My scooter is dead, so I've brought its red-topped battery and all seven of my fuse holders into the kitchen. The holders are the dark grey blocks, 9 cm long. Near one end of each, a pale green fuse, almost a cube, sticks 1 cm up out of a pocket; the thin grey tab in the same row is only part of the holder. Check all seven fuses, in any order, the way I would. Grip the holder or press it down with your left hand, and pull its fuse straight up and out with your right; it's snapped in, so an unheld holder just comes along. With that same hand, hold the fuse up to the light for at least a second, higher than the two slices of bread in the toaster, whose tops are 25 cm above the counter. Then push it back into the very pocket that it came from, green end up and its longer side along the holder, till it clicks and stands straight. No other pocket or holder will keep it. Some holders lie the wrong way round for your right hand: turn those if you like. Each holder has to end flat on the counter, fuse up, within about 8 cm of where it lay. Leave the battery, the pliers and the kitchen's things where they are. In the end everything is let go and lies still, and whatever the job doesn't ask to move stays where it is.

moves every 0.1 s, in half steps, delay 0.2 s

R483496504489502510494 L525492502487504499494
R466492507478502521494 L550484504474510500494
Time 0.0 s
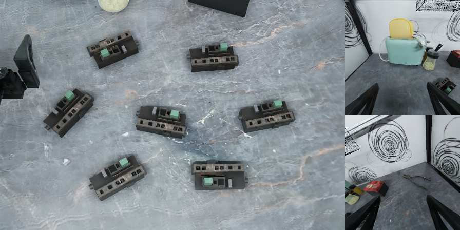C568 R587631345503520598593534490094 L432647342502512599600499498093

R454488511468504530487 L570474509466514498487
R455484509466508533487 L570484511458512497487
R459500504459512535487 L566522504444510500487
R461518500454516535487 L563542497438510502487
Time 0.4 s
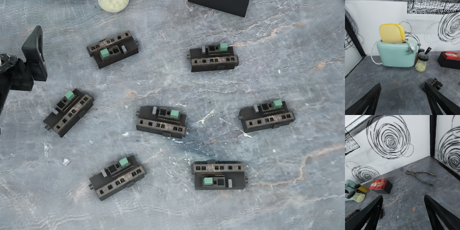C568 R581629347499529596590542488081 L441639343510516598599498490081

R461528500450518535487 L561534494441510501487
R460530498451520533487 L561522494445510500487
R460526496452520531487 L565518496448512499487
R460524496452522531487 L568520494449514497487
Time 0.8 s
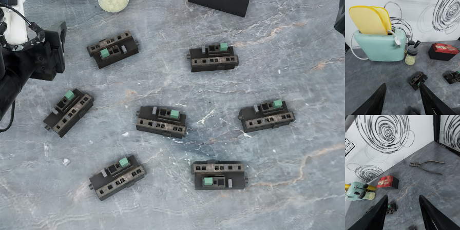C568 R573629349496546588582553476062 L454640345519539590598494482062

R460524496452524529487 L571520492450516496487
R460524496452524529487 L571516492452518495487
R459526493453524528487 L574512491455520494487
R459526493454526526488 L574510491456520492487
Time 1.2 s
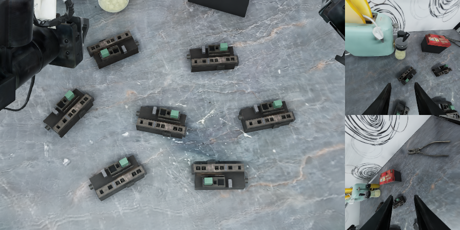C568 R564632351493566575569558456040 L467641346528560575596488475040

R457526492453526523493 L576510490456522490487
R457526492453526523500 L579510488456522490487
R458526491451528522500 L579510488457522488487
R455528487451528522500 L580508487457524488489
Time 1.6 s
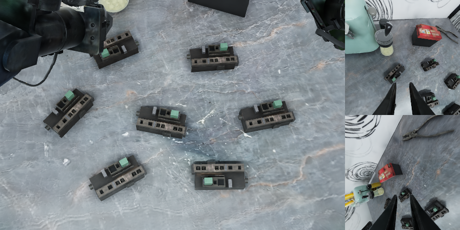C568 R557635352490578562557555440028 L477642347536571561593480469022

R452532486450528520500 L578508486458524486491
R451534483450526520500 L578508486458524486493
R451536483448528519500 L579512484459524484495
R451534481449528517500 L581512483459526484500
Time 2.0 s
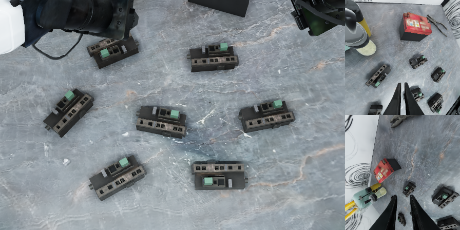C568 R550638354488588546543547422028 L490643348546578542587468463003

R451536481447528516500 L580514482457526484500
R451536477446528514500 L581512483458526482500
R454538476447526512500 L576512481460526483504
R460536472450524509500 L567512477464524482500
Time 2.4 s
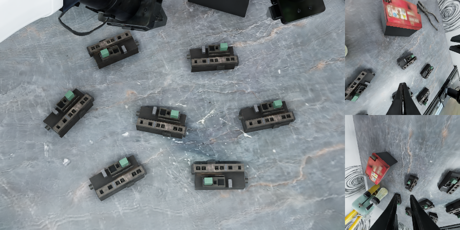C568 R542643356484594529528532410028 L502646350556580522580455460000

R468530469456520507500 L554508476470520485500
R474526469462518503500 L543506475475518487500
R480522470467514501500 L537504481479516489500
R484522471470512500500 L531504483482514490500
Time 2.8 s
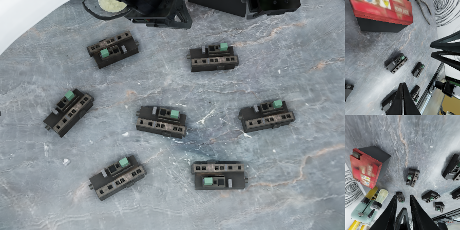C568 R535648356480597512515515402028 L513649349565576503571441461000

R488520473472508499500 L526504485485512494500
R490520474475508498500 L522504484485510494500
R490518474477506499500 L523502486487510494500
R488518473477506499500 L523504486488510493500
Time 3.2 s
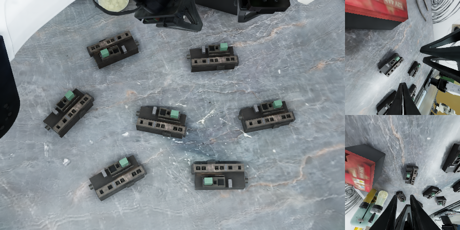C568 R532650356479598506510508401028 L516650349567574496567437461000

R489516476479504498500 L521504487489508495500
R492514477482504497500 L514504487491508496500
R498512475484502497500 L509500489493506497500
R500510476486500496500 L507498490494504498500
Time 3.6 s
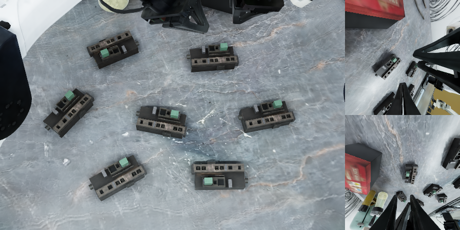C568 R531651356478598502507504400028 L519650349569572492565434462000

R501508477486500496500 L505498489494504498500
R503508477486500496500 L504498491496504498500
R502508481488500497500 L504498491496504498500
R500506485493500497500 L505498493
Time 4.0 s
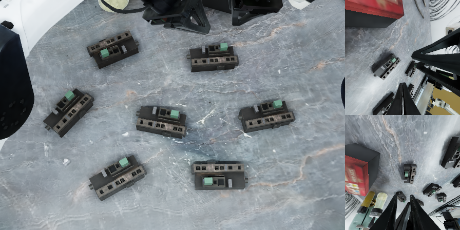C568 R530652355479598500506501400028 L519650348569572490564433462000

R500502491 L504500495
L502502496
L499502497
hold
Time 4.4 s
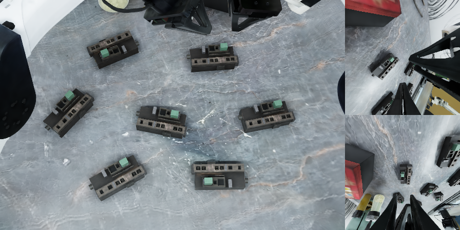C568 R530652353480598495506497400028 L520650348569571489563432462000

hold
hold
R499522502 L500524500
R497540503501500503500 L500544500
R495552502 L498558499
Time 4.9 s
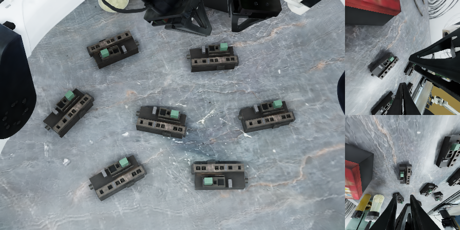C568 R530653352480598495506496400028 L520650347569571488563432462000

R492532508505500504500 L500546500
R492518514508500506500 L502536505
R490514513508500506500 L501532507
R492518508507500503500 L500534504
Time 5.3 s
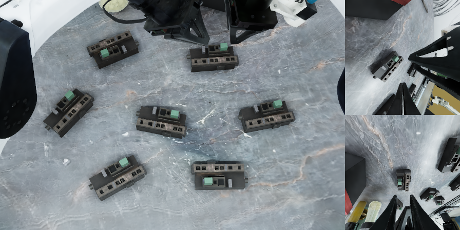C568 R530660352481598493506494400028 L520657347569571487563432462000

R493516506507500503500 L499536502
R493512506507498503500 L497534501
R493508506507498503500 L497530501
R492506508507498503500 L497528501
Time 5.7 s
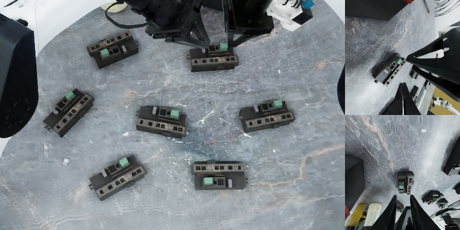C568 R530665352480598493506494400028 L520661347569571488563432462000

R493506506507498503500 L497530501
R494504504506498502500 L498526499
R495500502 L496520498
R495494502 L497514501
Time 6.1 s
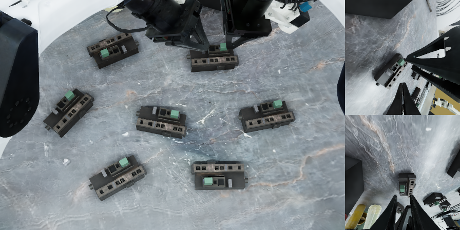C568 R530667352480598494506495400028 L520663347569571488563432461000

R495494502 L496512498
R496494500 L496512498
R497494501 L496512498
R498494499 L496508498
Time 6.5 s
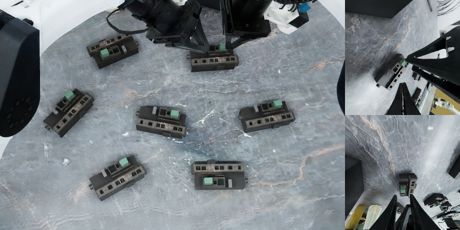C568 R529667353480598495506496400028 L520664347569571488563432461000

R499490502 L497504501
R499490502
R499488502
R499490502
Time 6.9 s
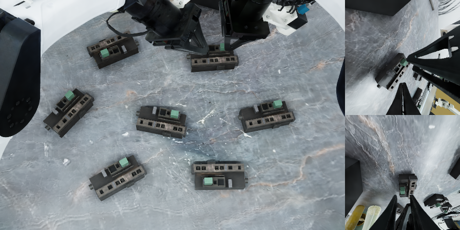C568 R529668353479598495507496400028 L520665347569571488563432461000

R500492500
hold
hold
hold
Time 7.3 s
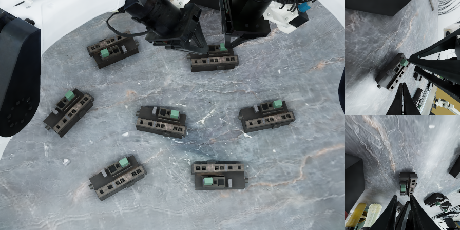C568 R529666353479598496507498400028 L520665347569571488563432461000

hold
R496510498 L507514505
R492520499501500503500 L514526508
R490526498 L511536509
R491528500 L509536508
R492520508 L507524509
R496514509 L503520508
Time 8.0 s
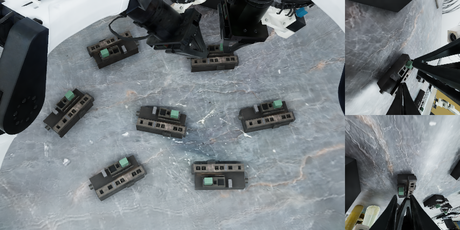C568 R528669351479598495507497400028 L520670347569571487563432463000

R497512507 L501522503
R498510504 L496526498498498506500
R498508504 L490530493493498510500
R499506502 L487534490492498514500
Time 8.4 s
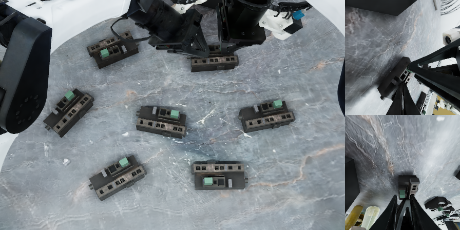C568 R528671352478597497508498400028 L521670348571570489562432461000

R499506502 L483538488491496516500
R499506502 L483540488490496518500
R500506500 L484538487489496515500
R500506500 L484538487489496515500
R500506500 L485538489491498516500
R500504500 L484538487491498516500
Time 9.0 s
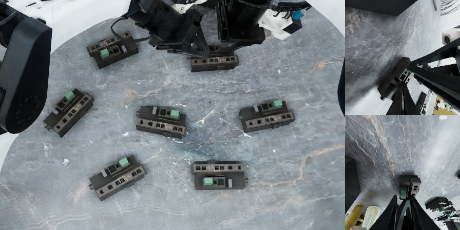C568 R528671353478597497507499400028 L521670348571570489562432461000

R501504498 L485538489491498516500
R501504498 L485536489492498514500
R501504498 L488530488493498512500
R501504498 L490528489493498510500
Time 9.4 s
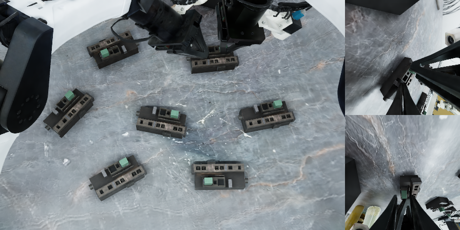C568 R528671353477597497507499400028 L521671348569571488563432462000

R501504498 L490528489493498510500
R501504498 L490528489493498510500
R500504500 L490528489493498510500
R501504498 L490528489495498511500
R500504500 L490528489495498511500
R500504500 L488530488495498511500
R500504500 L490528489495500511500
L490528489495500511500
L490528489495500511500
L490528489495500511500
L490528489495500511500
L490528489495500511500
L488528488495500511500
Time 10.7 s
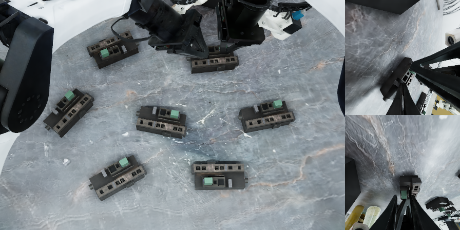C568 R528671353478597497507499400028 L521671348569571488563432463000

L490528489495500511500
L490528489495500511500
L490528489495500511500
R500498500500500500494 L478556480489498519500
R500498500500500500494 L467582470485498529500
R500498500500500500487 L457608464480496535500
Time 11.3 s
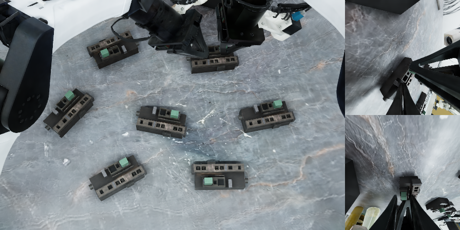C568 R528672352478597497507498400027 L521671348569571488563432463000

R500490500500500500488 L457606464480496535500
R501482498500500500490 L457604464480496535500
R500460500502500501493 L457604464481496533500
R499440502504500502494 L458604462481496533500
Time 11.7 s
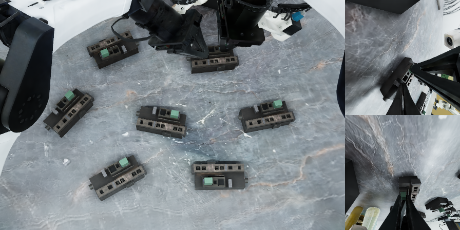C568 R528671352478597496507497400011 L521671348569571488563432463000

R498412504513500506494 L458604462481496533500
R499396502522500510495 L458604462481496533500
R502388494525500513495 L457604464481496533500
R502374496530500515504 L457604464481496533500
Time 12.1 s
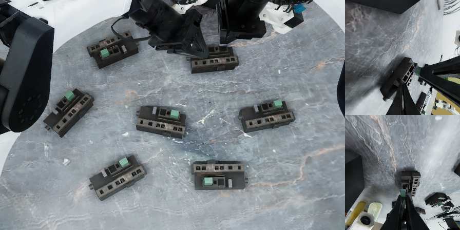C568 R527666353477597498507499400010 L521671348569571488563432463000

R502376501532500516500 L458604462481496533500
R504386502532500516500 L458604462481496533500
R504392502532500516500 L458604462481496533500
R503390503534500517500 L457604464481496533500
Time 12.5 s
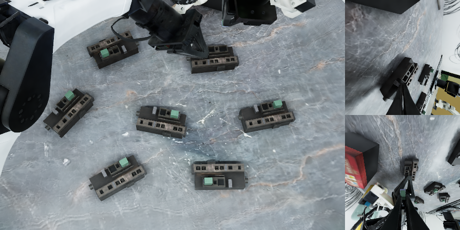C568 R526648353470595511507514401010 L521671348569571488563432463000

R501388507537500516500 L458604462481496533500
R502382510539502517500 L458604462483496534500
R504382511539502517500 L457604464483496534500
R504388511536502518500 L458604462481496533500
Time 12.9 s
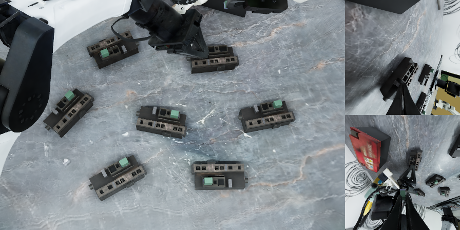C568 R526634353464590523506527404010 L521671348569571488563432463000

R504408511529502515500 L458604462481496533500
R503412512529502515500 L458604462483498534500
R503414512529502513500 L458604462483498534500
R502414512529502513500 L458604462483498534500
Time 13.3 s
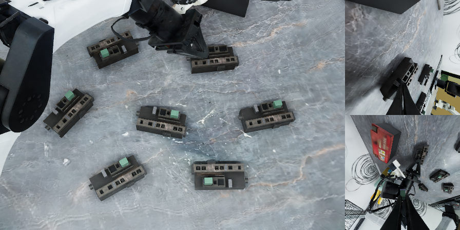C568 R526625353460586531504535407010 L521671348569571488563432463000

R504412511529502513500 L458604462483498534500
R503416512528502512500 L458604462483498534500
R503424512526502511500 L458604462483498534500
R504428511524502510500 L457604464483496534500
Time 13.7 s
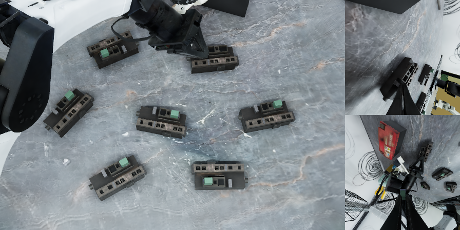C568 R525619353458583536503541409010 L521671348569571488563432463000

R504430511524502510500 L458604462483498534500
R505428509524502510500 L458604462483498534500
R505428509524502510500 L458604462483498534500
R505432509524502510500 L457604464483496534500
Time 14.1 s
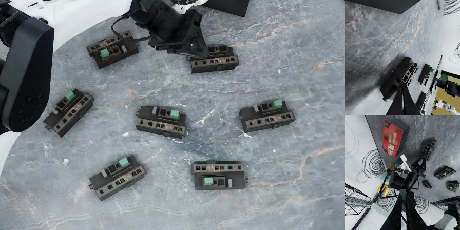C568 R525617354457582538503543410010 L521671348569571488563432463000

R505438509522502510500 L458604462483496534500
R505444509520502509500 L458604462483498534500
R505448509518502508500 L458604462483498534500
R505448509518502508500 L458604462483498534500
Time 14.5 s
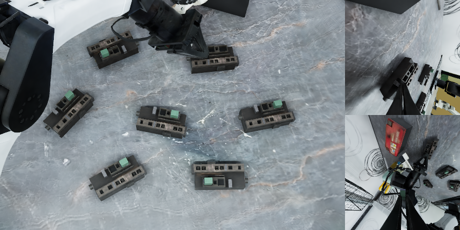C568 R525614354456580540502545411010 L521671348569571488563432463000

R505448509518502508500 L457604464483498534500
R505452509517502507500 L458604462483498534500
R502466505513500506500 L458604462483498534500
R500484504506500502500 L458604462483498534500
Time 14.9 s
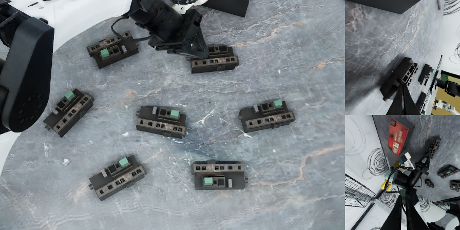C568 R526611354455578543501549413010 L521671348569571488563432463000

L458604462483498534500
R499510502 L458604462483498534500
R499510502 L458604462483498534500
R499510502 L457604464483498534500
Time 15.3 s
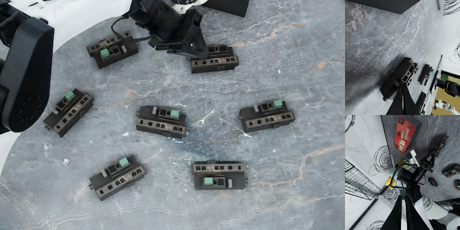C568 R526606355453575547500553415010 L521671348569571488563432463000

R499510502 L457604464483496534500
R499510502 L458604462483498534500
R499512502 L458604462483498534500
R500512500 L458604462483498534500
R500512500 L457604464483498534500
R501508498 L457604464483498534500
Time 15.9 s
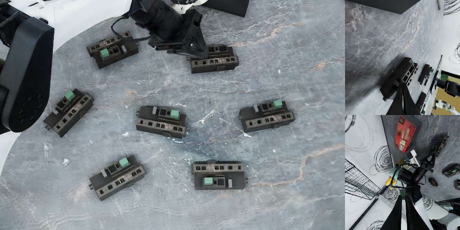C568 R526606355453575547500553415010 L521671348569571488563432463000

R501506498 L457604464483496534500
R501504498 L458604462483498534500
L458604462483498534500
L457604464483498534500
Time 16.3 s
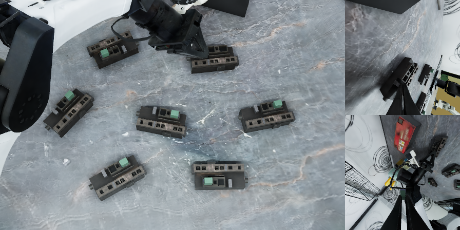C568 R526607355453575547500553415010 L521671348569571488563432463000

L457604464483498534500
L457604464483498534500
R500532500496500498500 L458604462483498534500
R498562499490500498500 L457604464483498534500
R499586497486500498500 L458604462483498534500
R497584501487500499500 L457604464483498534500
R496578505489500500500 L457604464483498534500
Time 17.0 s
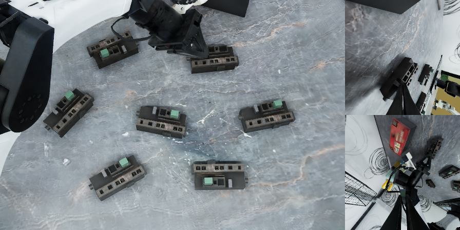C568 R526614354455579542501548412010 L521671348569571488563432463000

R496574509491500500500 L458604462483498534500
R496582509488500502500 L458604462483498534500
R497588507487500501500 L457604464483498534500
R497586507487500501500 L458604462483498534500
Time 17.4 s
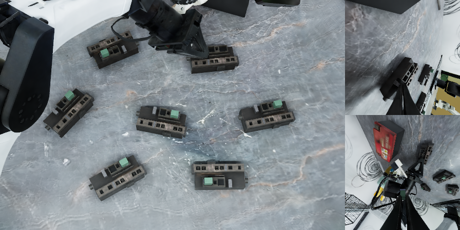C568 R526628353456583535502540408010 L521671348569571488563432463000

R496586505487498501500 L457604464483498534500
R496586505487498501500 L458604462483498534500
R497586503487498501500 L458604462483498534500
R497586503487498499500 L458604462483498534500
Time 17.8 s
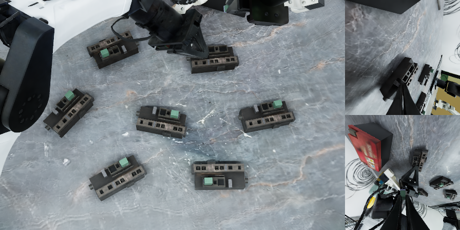C568 R526643353457586527503531405010 L521671348569571488563432463000

R497578501487498499500 L458604462483498534500
R497566501489496500500 L457604464483496534500
R500556500491496500500 L458604462483498534500
R501544498494496499500 L458604462483498534500
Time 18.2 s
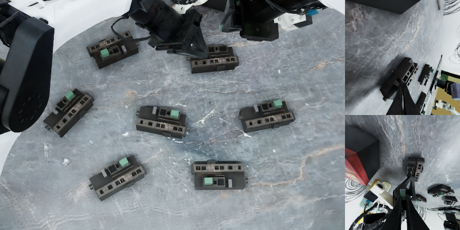C568 R526657353458589519504522403010 L521671348569571488563432463000

R502538496 L458604462483498534500
R500532496 L457604464483498534500
R500530496 L458604462483498534500
R500530496 L458604462483498534500
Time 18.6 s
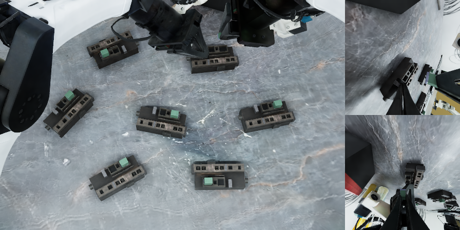C568 R526663353458589516504520402010 L521671348569571488563432463000

R500530496 L457604464483498534500
R501530494 L457604464483498534500
R501528494 L458604462483498534500
R501522494 L457604464483498534500
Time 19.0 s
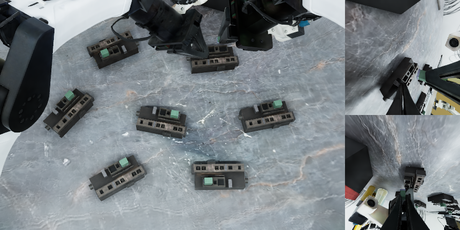C568 R526666353458589516504520402010 L521671348569571488563432463000

R500516496 L457604464483498534500
R500512496 L457604464483498534500
R501510494 L457604464483498534500
R501510492 L457604464483498534500
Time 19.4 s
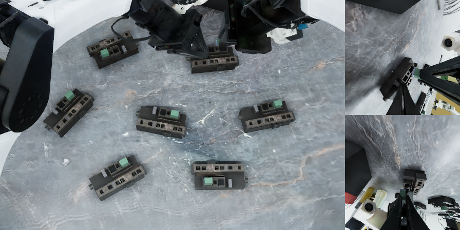C568 R526667353458589517504520402010 L521671348569571488563432463000

R501510492 L458604462483498534500
R501510494 L458604462483498534500
R500508496 L458604462483498534500
R499504497 L457604464483498534500
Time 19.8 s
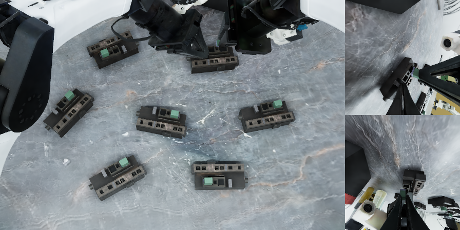C568 R526668353458589516505520402010 L521671348569571488563432463000

L457604464483498534500
L457604464483498534500
L458604462483498534500
R502504501 L458604462483498534500
R504508502501502498500 L457604464483498534500
R504510500500502496500 L458604462483498534500
R507512499 L457604464483498534500
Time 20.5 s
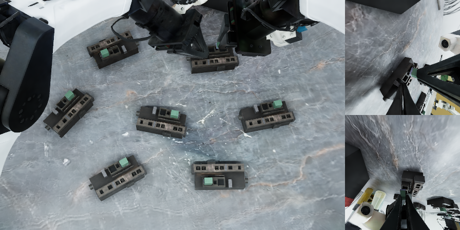C568 R526669353458589516505520402010 L521671348569571488563432463000

R517514492495504491500 L457604464483498534500
R525520483490504487500 L457604464483498534500
R529524473487506486500 L457604464483498534500
R535526469484506482500 L457604464483498534500
R536528468484506482500 L457604464483498534500
R537528466482506481500 L457604464483498534500
R542530457475506476500 L457604464483498534500
R548534449467506470500 L458604462483498534500
R551536442461504464500 L458604462483498534500
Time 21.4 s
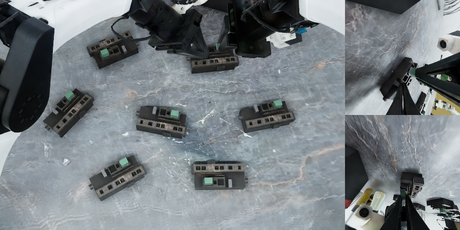C568 R526670352458590515505519402010 L521671348569571488563432463000

R549538436458502462500 L457604464483496534500
R547538437454502460500 L457604464483498534500
R545536441451500457500 L457604464483498534500
R538536453455500459500 L457604464483498534500
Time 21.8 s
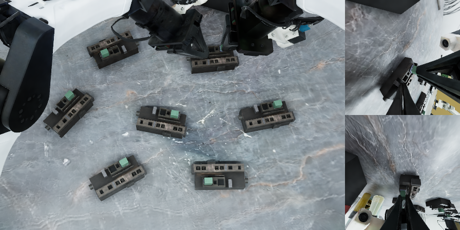C568 R528670352464593510505513401010 L521671348569571488563432463000

R532536462462500462500 L457604464483498534500
R529532469470500468500 L457604464483496534500
R525528472475500472500 L457604464483498534500
R521528476482500477500 L457604464483498534500
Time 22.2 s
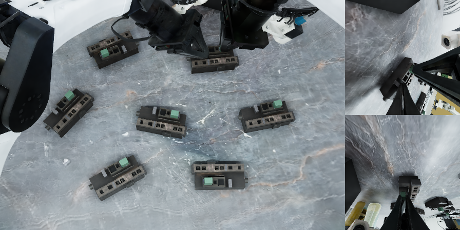C568 R528671352472596499507501400010 L521671348569571488563432463000

R519528482488500482500 L457604464483498534500
R514528487491500485500 L457604464483498534500
R510526491495500487500 L457604464483496534500
R506526496496500489500 L457604464483498534500
